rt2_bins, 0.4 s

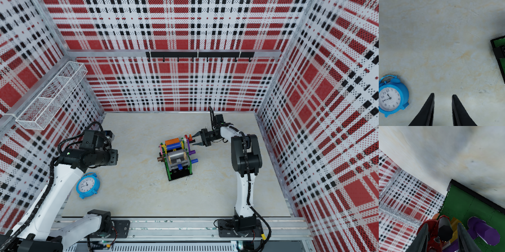R 430 -100 87, 6 87 -50, -81 -25 -53, 37. L 257 280 204, 50 -1 -86, -1 -100 1, 22. Camera -124 -71 879, 65 0 -76, 0 -100 0

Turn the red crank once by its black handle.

0 126 109 139 128 128 128 150 128 128 128 128 128 128 196
